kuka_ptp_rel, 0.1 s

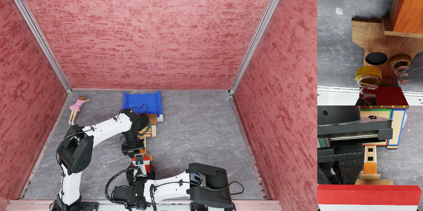R joints 86 103 58 -32 64 74, 172 15 104, 91 5 -42, 6 -100 0, 78. L joints -41 117 92 -80 20 -49, 208 49 77, -41 -8 -91, 19 -98 1, 10. Camera -126 -62 893, 64 0 -77, 0 -100 0

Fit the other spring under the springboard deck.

R: GRIP(74.8)
L: GRIP(6.0)
